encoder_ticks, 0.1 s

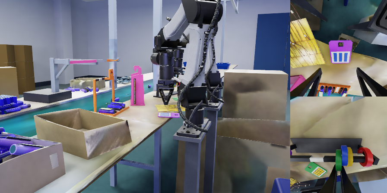R joints -41 102 76 -60 -2 -26, 259 -441 83, 8 -2 -100, -27 -96 -1, 10. L joints -45 79 49 -59 0 118, 150 70 65, 0 -1 -100, -30 95 -1, 84. Camera -165 1025 258, 39 -90 -18, -92 -39 0
1577,3209,2915,1366,2022,1754,10,1538,2950,2601,1374,2052,3386,84

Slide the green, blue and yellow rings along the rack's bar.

1556,3116,2794,1547,1954,1736,0,1538,2950,2601,1374,2052,3386,85
